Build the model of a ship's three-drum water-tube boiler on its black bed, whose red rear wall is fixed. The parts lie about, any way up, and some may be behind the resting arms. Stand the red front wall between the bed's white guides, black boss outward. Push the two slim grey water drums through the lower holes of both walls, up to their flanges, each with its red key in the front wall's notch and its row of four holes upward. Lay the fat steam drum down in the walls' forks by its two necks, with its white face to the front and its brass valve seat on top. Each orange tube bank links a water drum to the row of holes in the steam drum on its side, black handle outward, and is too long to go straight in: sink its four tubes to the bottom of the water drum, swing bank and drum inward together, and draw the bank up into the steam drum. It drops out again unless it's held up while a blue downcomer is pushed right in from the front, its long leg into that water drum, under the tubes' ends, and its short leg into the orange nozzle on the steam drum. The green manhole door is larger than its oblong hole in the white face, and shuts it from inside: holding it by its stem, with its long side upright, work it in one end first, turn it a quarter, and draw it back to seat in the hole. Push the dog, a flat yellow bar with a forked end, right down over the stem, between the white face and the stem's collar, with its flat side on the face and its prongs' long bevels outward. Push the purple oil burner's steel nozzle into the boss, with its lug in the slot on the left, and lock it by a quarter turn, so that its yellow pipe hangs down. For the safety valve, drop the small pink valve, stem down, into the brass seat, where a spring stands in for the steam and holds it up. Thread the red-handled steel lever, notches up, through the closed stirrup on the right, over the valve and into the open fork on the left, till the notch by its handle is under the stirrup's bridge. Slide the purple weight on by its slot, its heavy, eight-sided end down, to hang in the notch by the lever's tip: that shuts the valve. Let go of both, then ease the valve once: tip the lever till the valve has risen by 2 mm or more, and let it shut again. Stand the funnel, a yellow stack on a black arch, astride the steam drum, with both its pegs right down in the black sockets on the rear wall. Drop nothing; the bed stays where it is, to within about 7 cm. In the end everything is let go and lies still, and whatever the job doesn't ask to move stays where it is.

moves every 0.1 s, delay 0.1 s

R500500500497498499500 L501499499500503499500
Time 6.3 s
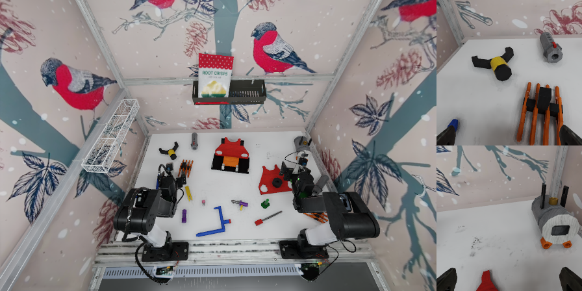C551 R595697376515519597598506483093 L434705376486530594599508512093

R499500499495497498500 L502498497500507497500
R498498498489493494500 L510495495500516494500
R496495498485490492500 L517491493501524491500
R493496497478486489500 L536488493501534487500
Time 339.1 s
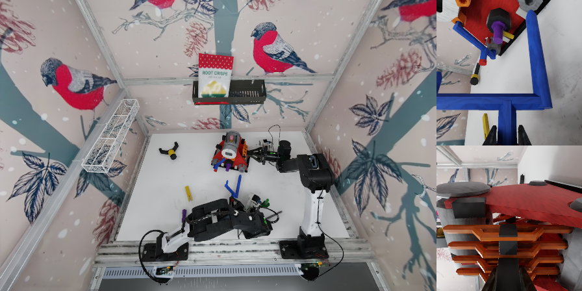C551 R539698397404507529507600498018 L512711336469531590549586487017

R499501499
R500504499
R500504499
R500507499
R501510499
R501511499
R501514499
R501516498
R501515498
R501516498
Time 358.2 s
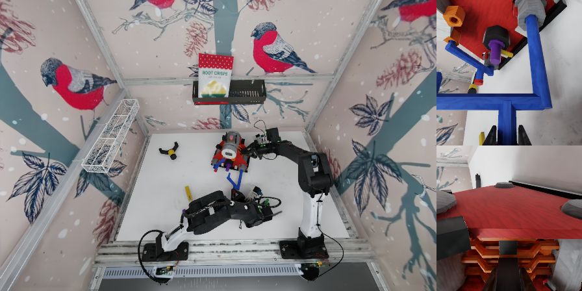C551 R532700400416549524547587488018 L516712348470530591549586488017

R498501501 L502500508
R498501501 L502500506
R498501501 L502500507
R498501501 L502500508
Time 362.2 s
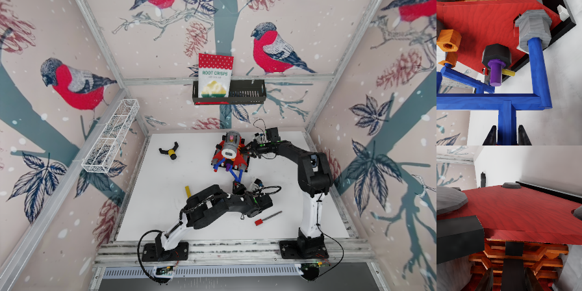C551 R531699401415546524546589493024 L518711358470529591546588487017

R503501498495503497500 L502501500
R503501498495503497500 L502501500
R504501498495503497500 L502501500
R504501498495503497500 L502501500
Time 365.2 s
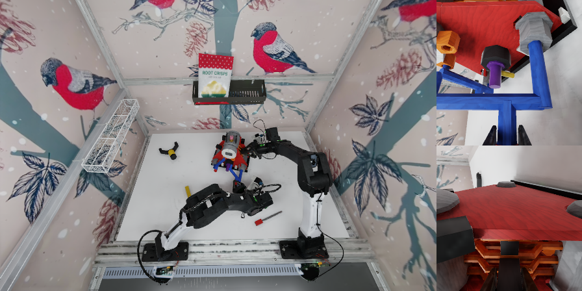C551 R531699400416548523547587489020 L519711359470531590548587486017

R503500499 L505502513
R502500500 L505502513
R502500500 L505502513
R503500500 L505503514
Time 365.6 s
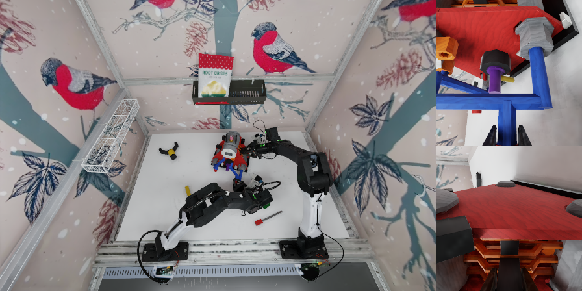C551 R531699400416549523547587489020 L519711362470531590547587485017

R503500500 L505503515
R503500500 L500500500500500500490
R502500500 L500500500
R502500500
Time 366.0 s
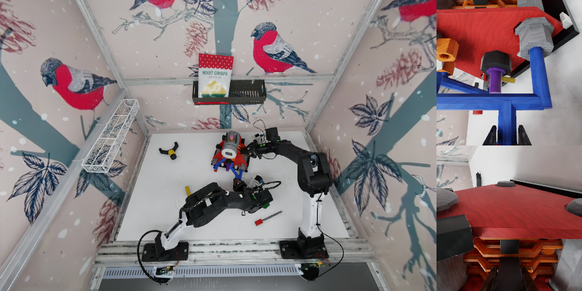C551 R531699400416549523547587488020 L519711362470531590547587485017

R502500500
R502500500
R502500500 L501502502501499501490
R502500500 L502504504503499501490
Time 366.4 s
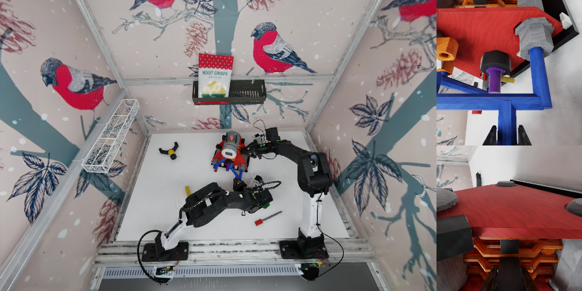C551 R531699400416549523547587488020 L519711362471531590547587485017

L502504507503499501490
L503505509504499500490
L504505512504499500490
L504505515503499500490
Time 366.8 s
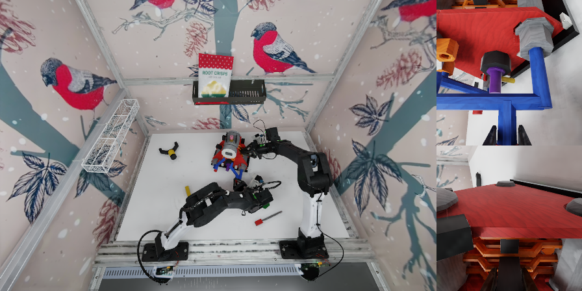C551 R531699400416549523547587488020 L520711362470531590547587485017

L504504514503499500490
L504504514
L503504512
L503504510
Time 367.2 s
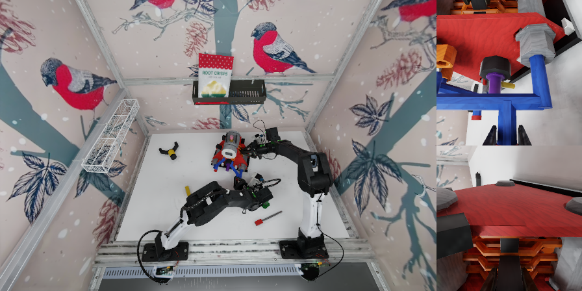C551 R531699400416549523547587488020 L520711365470531590547587486017

L502504508
L502504507
L502504507
L502504507
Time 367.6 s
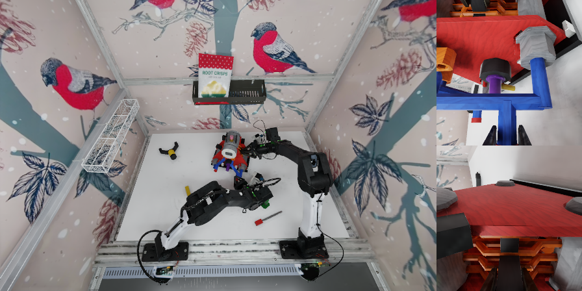C551 R531699400416549523547587488020 L520711365470530590546587486017

L502504507
L502504506
L502504507
L502504507
L502504507
L502504507
L502504506
L501504505
L500503502
L500502500
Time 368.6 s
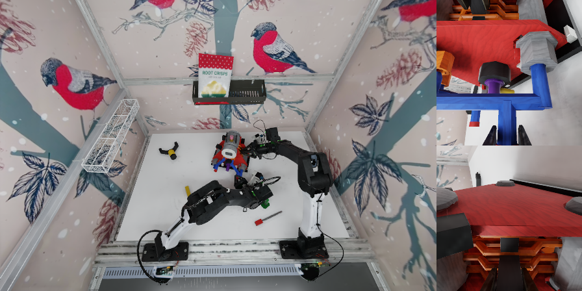C551 R531699400416549523547587488020 L521711367470529591547587487017

L500502499
L499502499
L499502499
L499502499
L499502499
L500502499
L499502499
L499502499
L499502499
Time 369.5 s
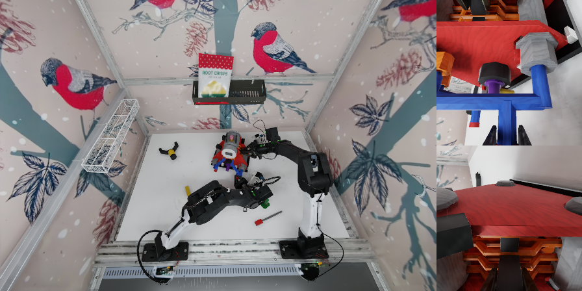C551 R531699400416549523547587488020 L521712367470529591547587488017

L499502499
L500502502
L501502504
L501501507
L502501509
L502501512
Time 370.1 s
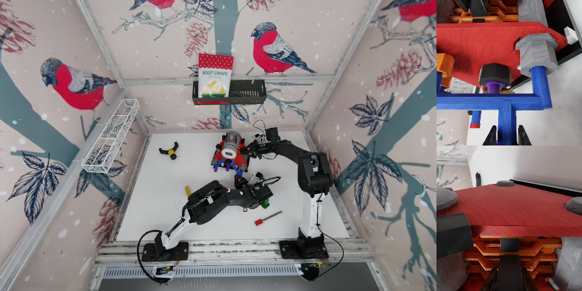C551 R531699400416549523547587488020 L521712368470528591546588488017

L502502513
L503501514
L500500500500500500490
L500500500
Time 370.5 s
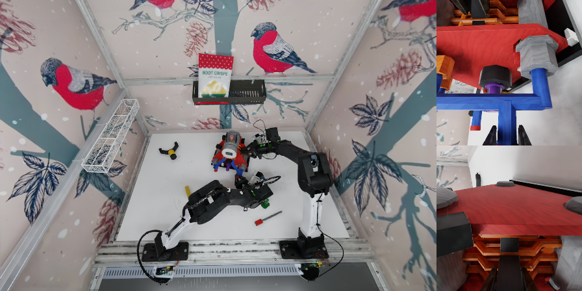C551 R531699400416549524548587488020 L522712369470527591545588489017

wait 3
L500500500500500499490
L500501500499500498490
L500501500499499497490
L500501499499499496490
L500501499499499496490
L500501501499499496490
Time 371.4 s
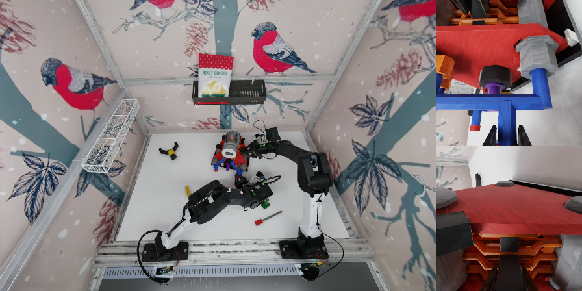C551 R531699400416549524548587488020 L522712369469527591546588489017

L501501502499499496490
L501500505499500497490
L502500507499500497490
L503500509499500497490
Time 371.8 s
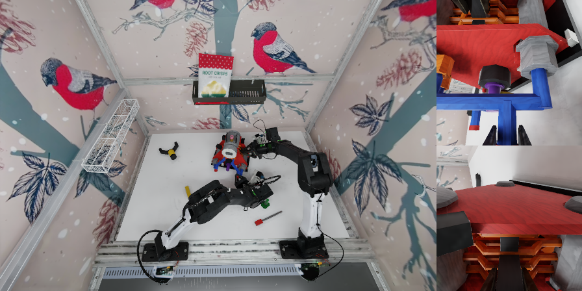C551 R531699400416549524548587488020 L522712369469528591547588489017

L503500510499500497490
L503500511500500497490
L503500512
L504500511
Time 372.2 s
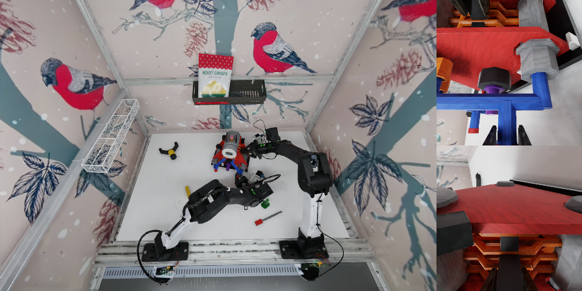C551 R531699400416549524547587488020 L522712370470528591547587489017

L503500510
L503500508
L503501508
L502501507
